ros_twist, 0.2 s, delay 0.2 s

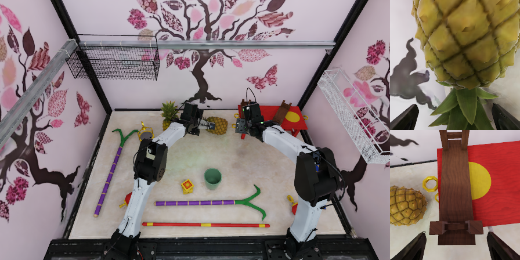R 508 -199 146, 71 -10 -70, -14 -99 0, 76. L 612 32 70, 68 -37 -63, -61 18 -77, 92. Camera -118 65 880, 63 -1 -77, -1 -100 0

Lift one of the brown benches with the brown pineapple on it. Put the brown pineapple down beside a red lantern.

right_twist: {linear: {x: 0.020, y: -0.001, z: -0.018}, angular: {x: 0.00, y: 0.00, z: 0.00}}
right_gripper: {position: 0.075}
left_twist: {linear: {x: 0.020, y: -0.012, z: -0.017}, angular: {x: 0.00, y: 0.00, z: 0.00}}
left_gripper: {position: 0.092}
